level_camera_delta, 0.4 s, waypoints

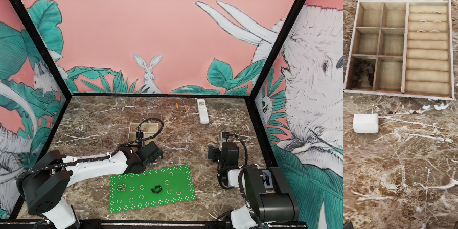R 257 827 464, 11 55 83, 99 -8 -8, 91. L -124 798 400, -8 79 60, 100 3 9, 18. Camera 884, 1 78 63, 100 -2 0

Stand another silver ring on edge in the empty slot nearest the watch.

R500500500 L507498524427521495496
